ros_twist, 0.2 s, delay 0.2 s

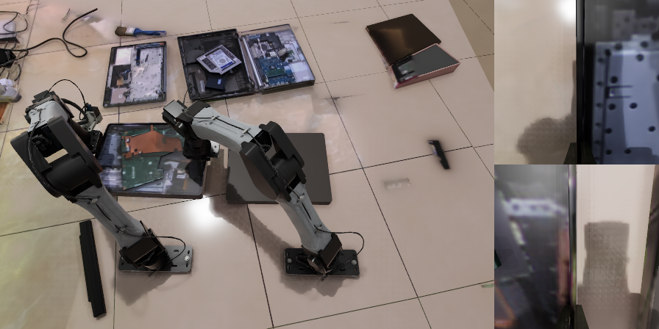R 306 113 53, 16 1 -99, -5 -100 -2, 5. L 320 466 57, 16 1 -99, -7 -100 -2, 5. Camera -146 -41 847, 47 2 -88, 2 -100 -1

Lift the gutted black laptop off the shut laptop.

right_twist: {linear: {x: 0.000, y: 0.000, z: -0.002}, angular: {x: 0.00, y: 0.00, z: 0.00}}
right_gripper: {position: 0.000}
left_twist: {linear: {x: 0.002, y: -0.002, z: -0.002}, angular: {x: -0.01, y: 0.00, z: 0.02}}
left_gripper: {position: 0.000}
